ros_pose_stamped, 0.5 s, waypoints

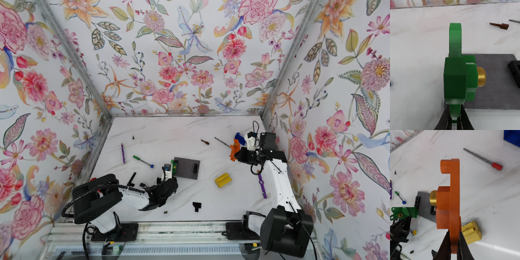R 298 -274 190, 50 43 -75, 1 -87 -50, 8. L 265 67 49, 86 -14 -49, -16 -99 0, 8. Camera -120 -61 901, 64 0 -77, -1 -100 0
right_pose: {position: {x: 0.2983, y: -0.2741, z: 0.1902}, orientation: {x: -0.932, y: 0.065, z: -0.253, w: 0.251}}
right_gripper: {position: 0.0079}
left_pose: {position: {x: 0.2654, y: 0.0668, z: 0.0488}, orientation: {x: 0.860, y: -0.070, z: 0.503, w: 0.042}}
left_gripper: {position: 0.0078}

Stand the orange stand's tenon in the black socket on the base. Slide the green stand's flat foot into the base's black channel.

right_pose: {position: {x: 0.2983, y: -0.2740, z: 0.1903}, orientation: {x: -0.932, y: 0.065, z: -0.253, w: 0.251}}
right_gripper: {position: 0.0000}
left_pose: {position: {x: 0.2803, y: 0.0642, z: 0.0488}, orientation: {x: 0.859, y: -0.072, z: 0.504, w: 0.043}}
left_gripper: {position: 0.0000}
